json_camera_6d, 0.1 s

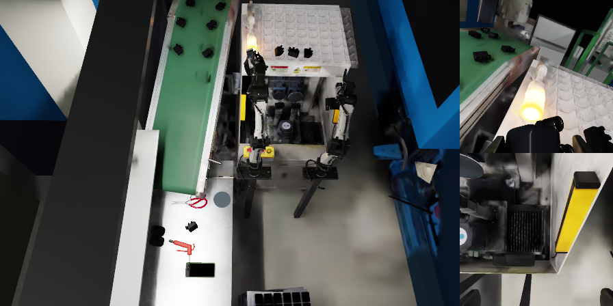R 594 -268 2004, 0 -1 100, 100 -1 0, 94. L 119 -491 1800, -11 -86 50, 94 -26 -24, 53. Camera 1954, 1 -47 -88
{"right": {"position": [0.594, -0.268, 2.004], "rotation": [-0.013, -1.000, -0.005, 1.000, -0.013, 0.000], "gripper": 0.094}, "left": {"position": [0.119, -0.491, 1.800], "rotation": [-0.332, -0.439, -0.835, 0.937, -0.258, -0.237], "gripper": 0.053}}

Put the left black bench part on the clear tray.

{"right": {"position": [0.594, -0.268, 2.004], "rotation": [-0.013, -1.000, -0.006, 1.000, -0.013, 0.000], "gripper": 0.094}, "left": {"position": [0.171, -0.546, 1.833], "rotation": [-0.330, -0.466, -0.821, 0.944, -0.158, -0.290], "gripper": 0.040}}
